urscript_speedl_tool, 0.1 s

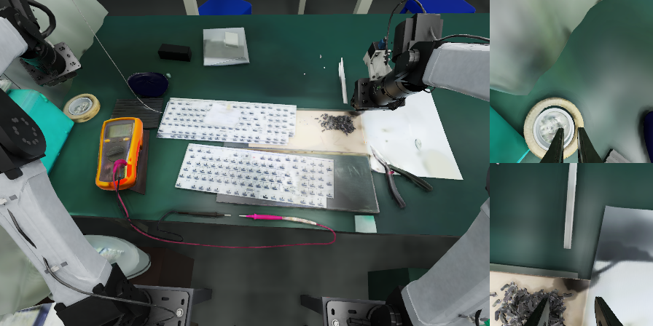R 282 466 413, -2 88 48, 100 1 2, 41. L -493 420 494, -36 80 48, 80 1 59, 14. Camera 530, -4 89 46, 100 4 0

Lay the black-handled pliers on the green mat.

speedl(in_tool([-0.122, 0.026, -0.091, 0.18, 0.21, -0.24]), a=5) # right
rq_move(142) # right
speedl(in_tool([0.000, 0.000, 0.000, 0.00, 0.00, 0.00]), a=5) # left
rq_move(218) # left
